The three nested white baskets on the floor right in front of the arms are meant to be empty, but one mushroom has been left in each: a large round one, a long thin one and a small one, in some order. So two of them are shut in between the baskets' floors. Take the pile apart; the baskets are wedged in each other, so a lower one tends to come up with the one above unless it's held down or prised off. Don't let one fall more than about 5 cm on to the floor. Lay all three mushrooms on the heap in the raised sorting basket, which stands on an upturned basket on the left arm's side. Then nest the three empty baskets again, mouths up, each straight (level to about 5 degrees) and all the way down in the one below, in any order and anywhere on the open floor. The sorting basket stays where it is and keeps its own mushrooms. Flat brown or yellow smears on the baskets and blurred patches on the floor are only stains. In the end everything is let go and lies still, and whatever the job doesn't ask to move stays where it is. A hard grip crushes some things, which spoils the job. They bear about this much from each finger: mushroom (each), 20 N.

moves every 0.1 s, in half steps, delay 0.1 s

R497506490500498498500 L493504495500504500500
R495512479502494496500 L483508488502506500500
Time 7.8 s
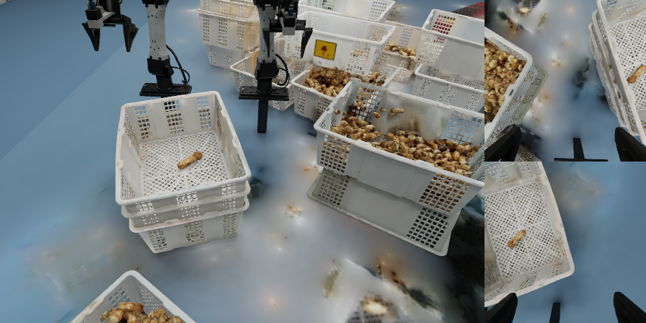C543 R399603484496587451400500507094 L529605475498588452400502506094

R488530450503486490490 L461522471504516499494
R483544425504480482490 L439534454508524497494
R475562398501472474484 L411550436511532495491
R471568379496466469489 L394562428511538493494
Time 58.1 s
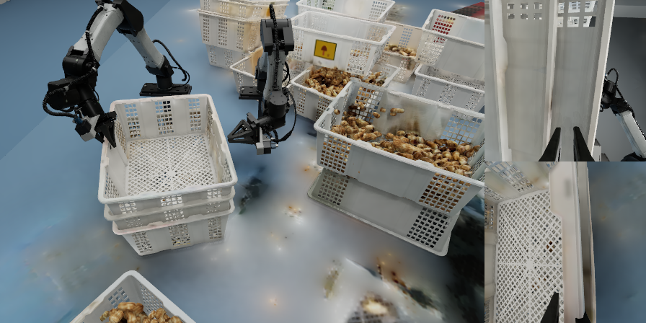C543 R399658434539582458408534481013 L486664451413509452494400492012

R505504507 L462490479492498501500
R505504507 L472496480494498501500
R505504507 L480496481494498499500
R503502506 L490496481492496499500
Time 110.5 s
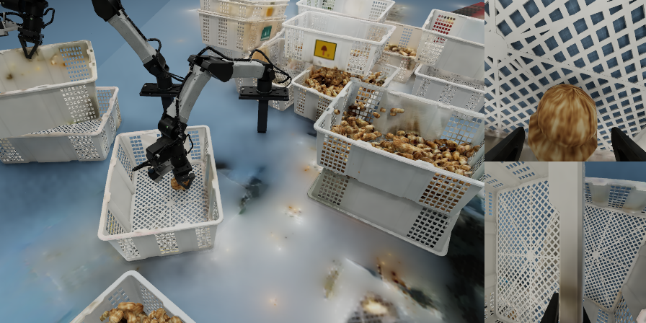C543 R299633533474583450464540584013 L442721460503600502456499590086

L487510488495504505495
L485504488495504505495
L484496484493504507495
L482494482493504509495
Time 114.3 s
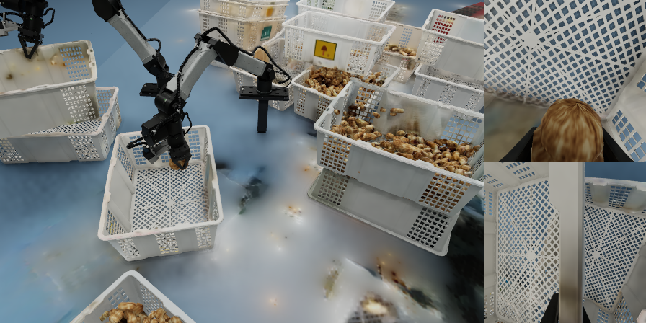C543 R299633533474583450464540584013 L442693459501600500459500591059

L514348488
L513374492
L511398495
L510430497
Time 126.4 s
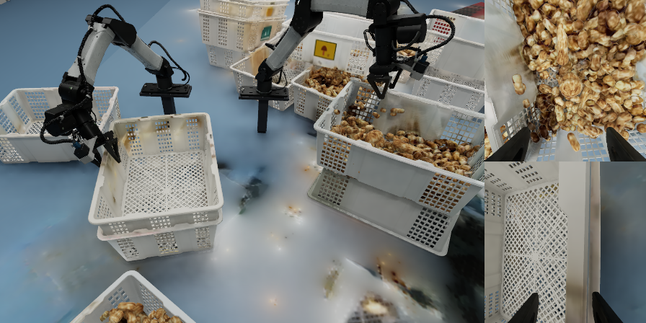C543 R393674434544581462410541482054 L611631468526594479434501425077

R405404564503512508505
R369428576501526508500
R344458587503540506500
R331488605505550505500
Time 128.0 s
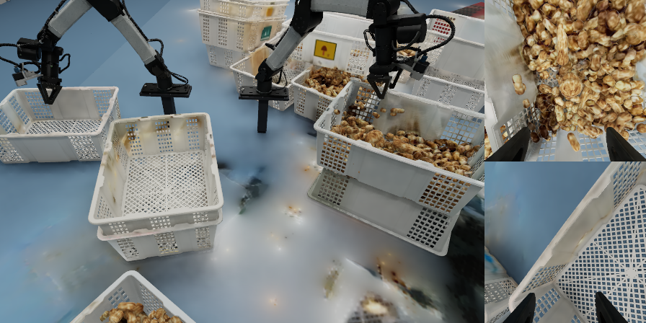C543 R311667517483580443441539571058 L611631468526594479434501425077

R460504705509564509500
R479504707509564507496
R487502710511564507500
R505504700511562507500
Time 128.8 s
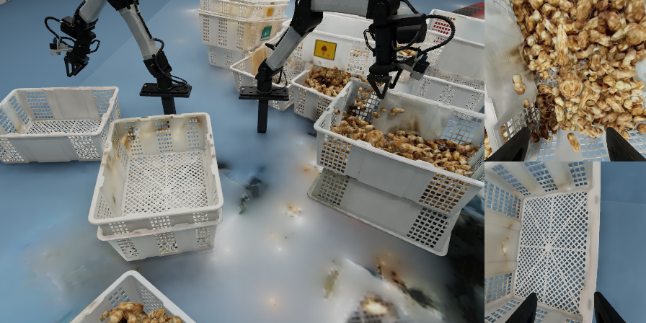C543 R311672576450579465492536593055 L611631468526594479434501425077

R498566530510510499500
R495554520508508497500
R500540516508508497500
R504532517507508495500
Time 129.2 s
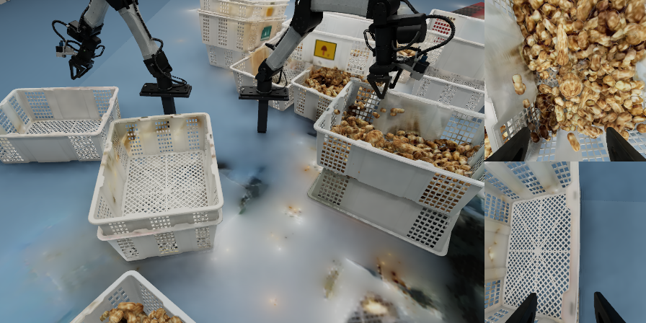C543 R310677577447578466493535593055 L611631468526594479434501425077

R506530515507506493500
R506528515507506493500
R506530513505506491500
R507528511505506493500
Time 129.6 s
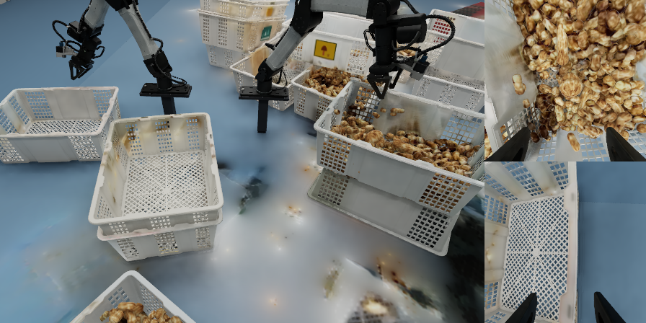C543 R310678578447579468494534594055 L611631468526594479434501425077

R507520507503504492500
R505510505
hold
hold
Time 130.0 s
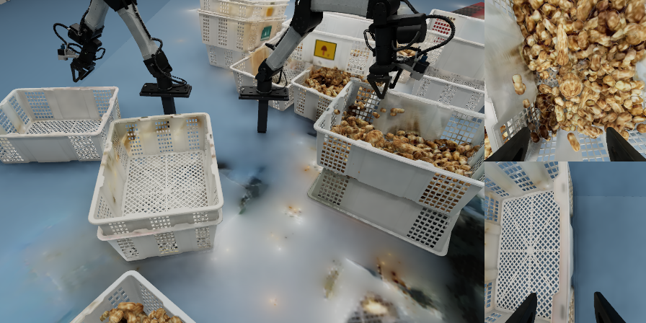C543 R311680579449581470496532595055 L611631468526594479434501425077

hold
hold
R495508495
R489518491
R475538487
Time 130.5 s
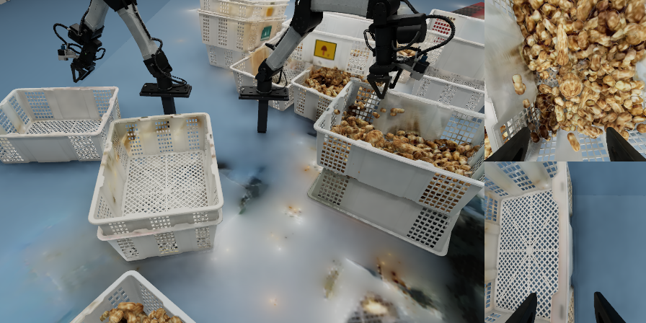C543 R311682579450581470497533594055 L611631468526594479434501425077

R460548483
R450548478501498506500
R442540480503498508500
R441520490504498513500
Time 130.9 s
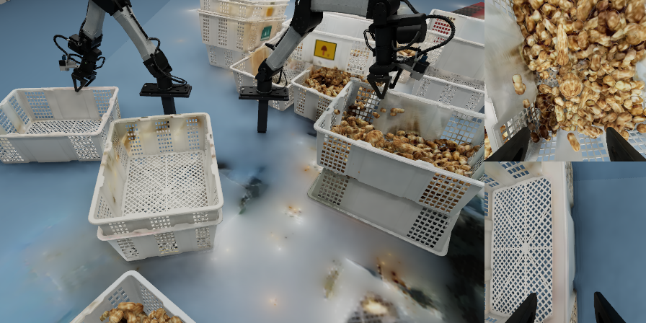C543 R310694575454583468498535594055 L611631468526594479434501425077

R440508496506500515500
R450502498506500513494
R456502496505500511494
R464496497503498510490
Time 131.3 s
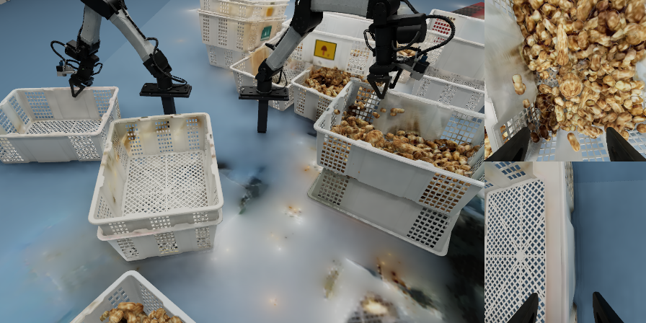C543 R305698574452582469498534594050 L611631468526594479434501425077

R470490500503498508493
R474484501503498508488
R474484501503498508491
R476484501503498508485
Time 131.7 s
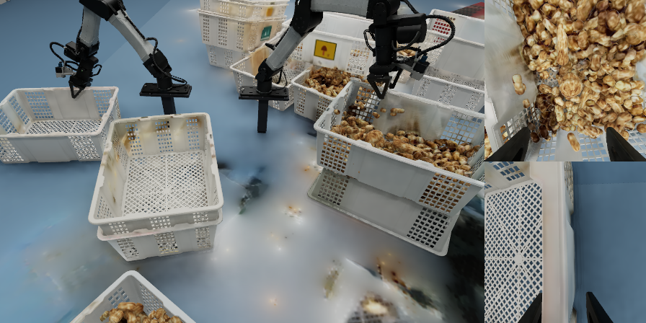C543 R304698574452582469498534594036 L611631468526594479434501425077

R478486499503498508489
R480486501503500506482
R485490508503502506487
R489494511503502504479
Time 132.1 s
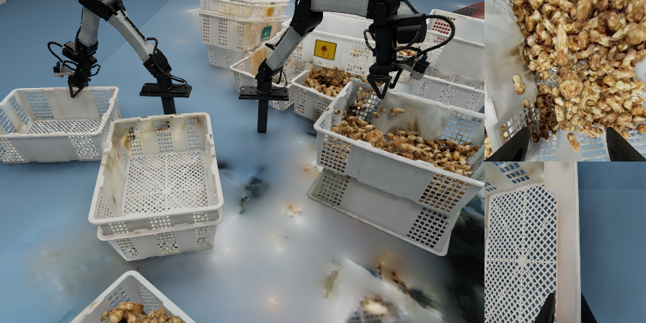C543 R302697572451581468494534594016 L611631468526594479434501425077

R491494511502504502483
R491494511502506502485
R491496509502506502485
R491482507500506502486
R491470507498506500490
R492442503494506497490
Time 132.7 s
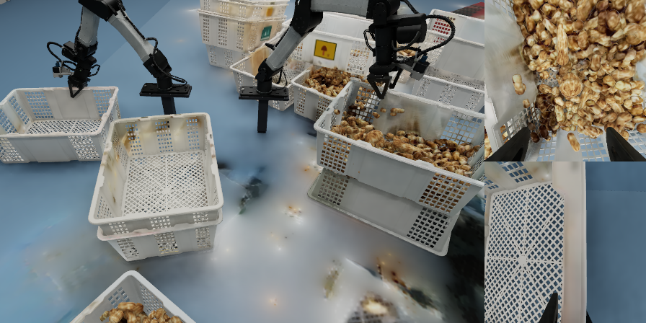C543 R302697572451581468493533594014 L611631468526594479434501425077

R494416499490504497490
R497386494488504496489
R504360486484502496489
R507318481484500500489
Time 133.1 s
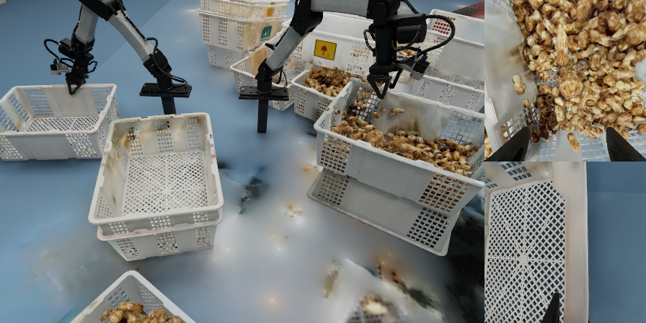C543 R301692574454584471499532595012 L611631468526594479434501425077

R505286476483498504490
R506264467479494507490
R509254459475492509490
R516256454475492507490
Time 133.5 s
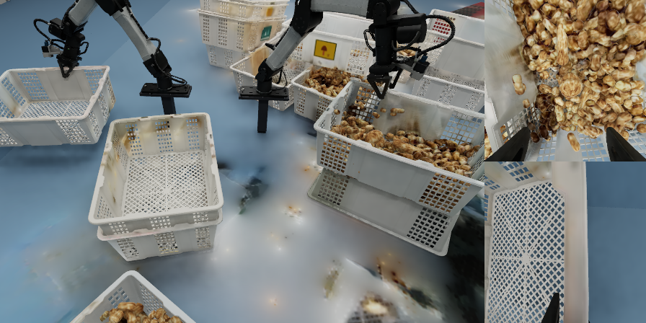C543 R298667578454586477501527596012 L611631468526594479434501425077

R529264449473490505490
R537288446474490501490
R546310443474490501490
R548352444474490501490
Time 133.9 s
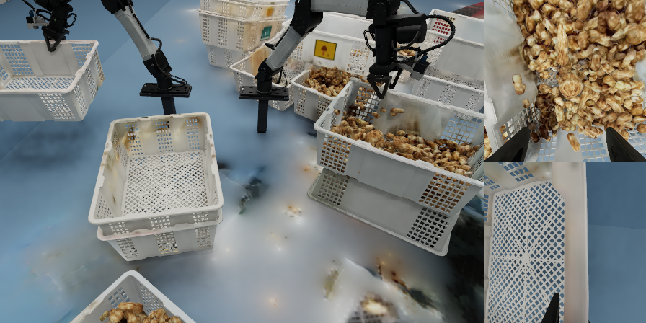C543 R295639579452585478501526597012 L611631468526594479434501425077

R546390443474490499490
R544426443472490498490
R537444446474490499490
R527454449473490503490
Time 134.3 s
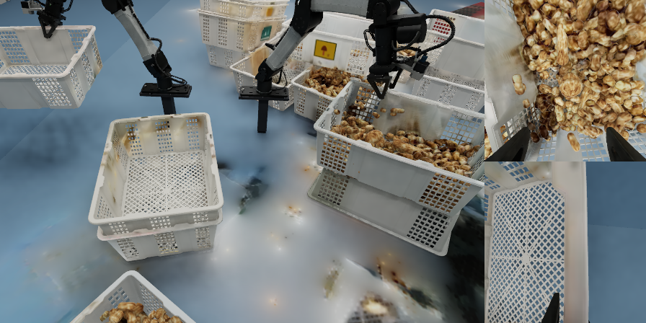C543 R298631578454586477502527596012 L611631468526594479434501425077

R521452450475488507490
R514450451475488509490
R512448453476488511490
R510450453476490511490
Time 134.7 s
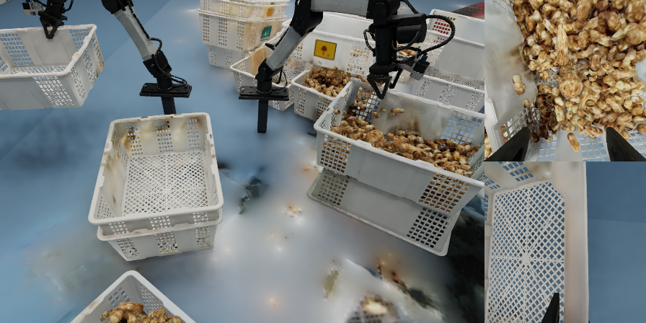C543 R299631578456587477503527596012 L611631468526594479434501425077

R508456455476490511490
R506458456478490511490
R505458462480490512490
R502462468482492512490
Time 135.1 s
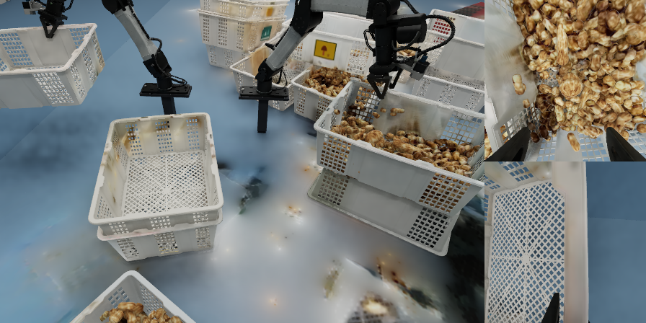C543 R300629576456586473502531595012 L611631468526594479434501425077

R499472474487492510490
R496486481489494507490
R495498489492496503490
R495506495
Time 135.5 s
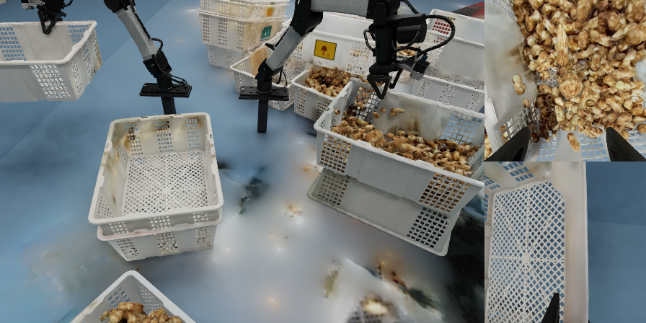C543 R301624572453582467498536593012 L611631468526594479434501425077

R496508499
R496510501
R496510503
R496510503
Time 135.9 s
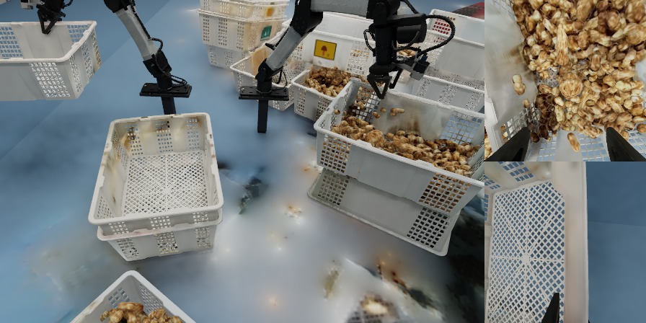C543 R301624572453581466497537593012 L611631468526594479434501425077

R496508503
R496508503
R496508503
R496508503
R496508503
R497508492502498498490
R499508480502494500490
R501506446502486500490
R505506418502478500490
R511506368502464498490
R519504335502454498490
R527500318504448501490
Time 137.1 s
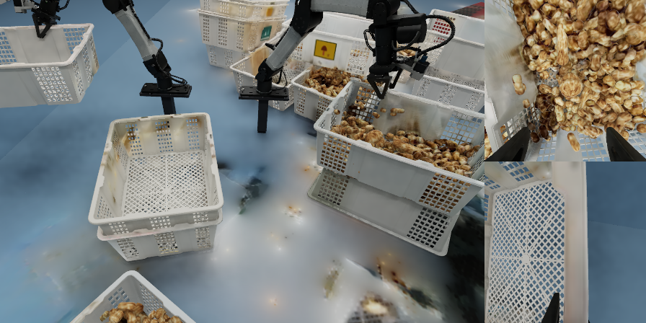C543 R299625556458581460484537592012 L611631468526594479434501425077

R534498317504448501490
R539496322502448500490
R542496328502450498490
R552494333502450498490
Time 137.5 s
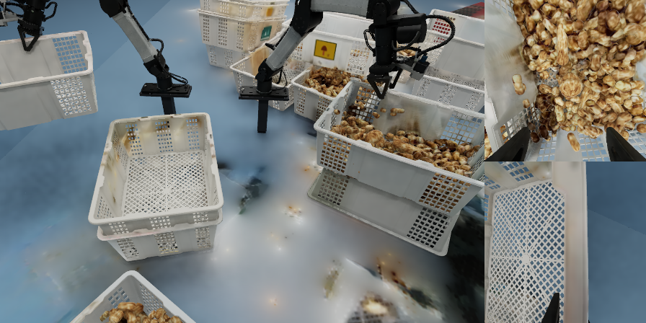C543 R302624526469581450458535584012 L611631468526594479434501425077

R559500336502450498490
R579512341503450494490
R595522345505450491490
R604522350505448491490
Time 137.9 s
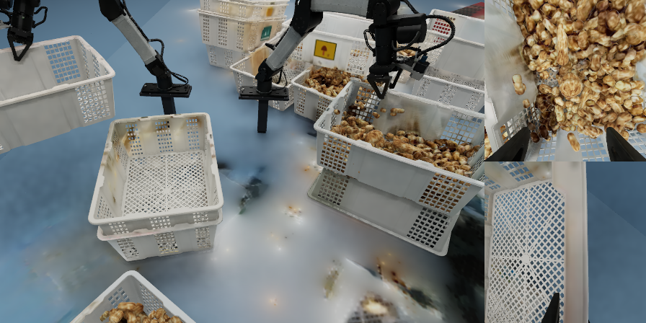C543 R311622499481580444436534569012 L611631468526594479434501425077

R608520353505448493490
R613518357505448493490
R617516362505450493490
R627516373505450493490
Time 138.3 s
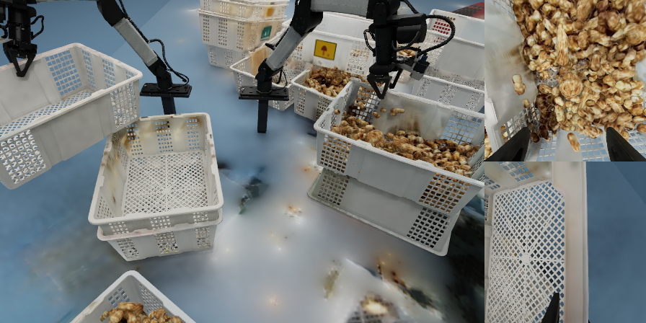C543 R327622473497581441419533549012 L611631468526594479434501425077

R638518383507450493490
R652522399507450493490
R661522410509450493490
R665524422509450493490
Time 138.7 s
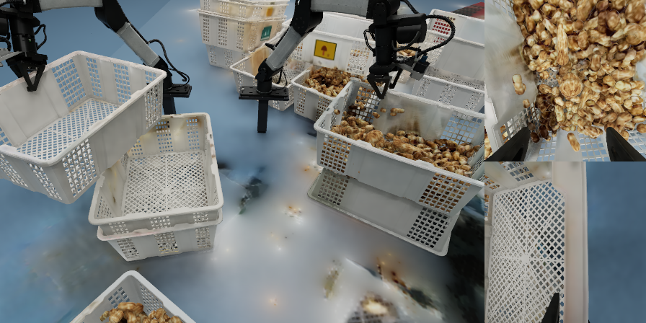C543 R349622453512580442409532526012 L611631468526594479434501425077

R666524429509450493490
R662526434509452493490
R658526436511452495490
R638524447511460495490
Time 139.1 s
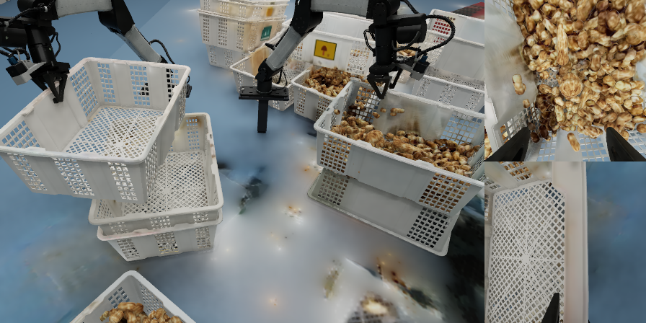C543 R374623439527580447405532501012 L611631468526594479434501425077

R620524459511464495490
R585524481513476496490
R559522494513484496490
R531522506513492496490
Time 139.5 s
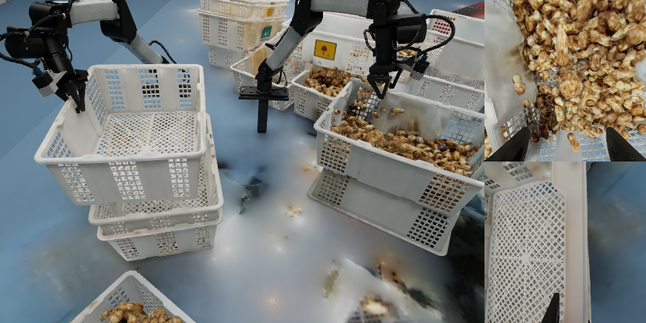C543 R390623430535580451406532485012 L611631468526594479434501425077

R519522512513494496490
R512522514512496498490
R512522514512496498490
R512522514512498498490
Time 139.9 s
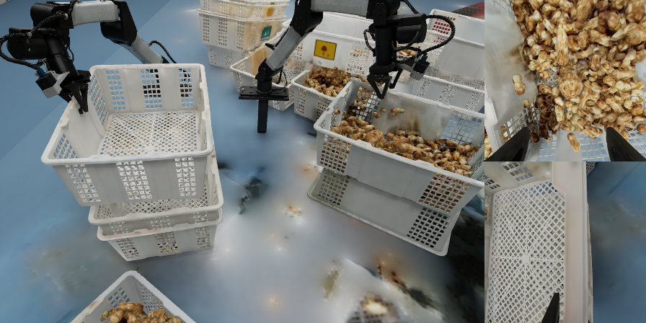C543 R390623430535580452407532485012 L611631468526594479434501425077

R512522514513498496490
R511522511512498498490
R509518509508498497490
R507510505506498499490
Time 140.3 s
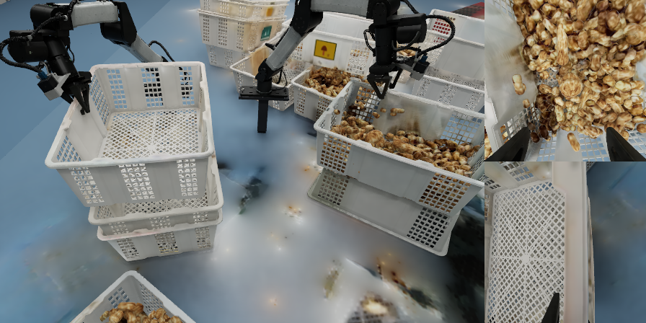C543 R391626431537582456407534486012 L611631468526594479434501425077

R506502503
hold
hold
hold
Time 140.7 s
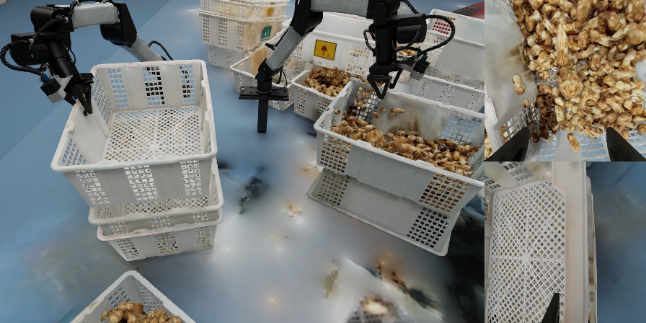C543 R392626432538582457407535486012 L611631468526594479434501425077

hold
hold
hold
hold
hold
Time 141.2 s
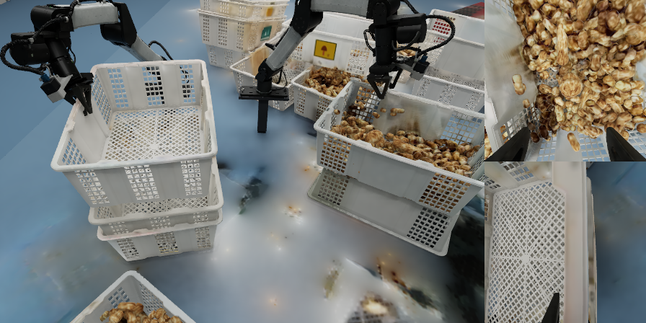C543 R392626432538582457407535485012 L611631468526594479434501425077

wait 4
R500504502
R499510504500498500490
R501516508
R503522510498496498490
R503516510494496499490
R501494508488496500490
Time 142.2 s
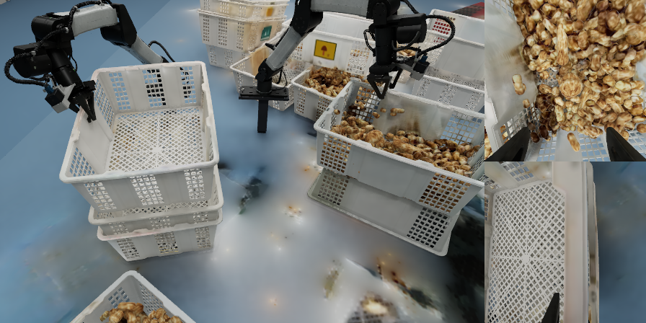C543 R393636433540584464409538487012 L611631468526594479434501425077

R501478504481498504490
R502470502479498503490
R504476502479498503490
R502486502482500502490
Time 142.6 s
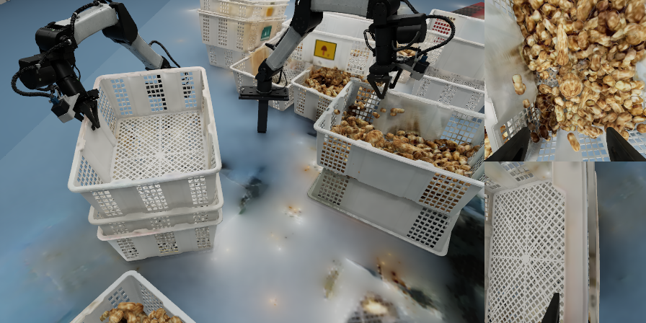C543 R393640433540584463408537486012 L611631468526594479434501425077

R502506502484500502490
R502518502486500500490
R502528500484500500490
R501532496484500502490
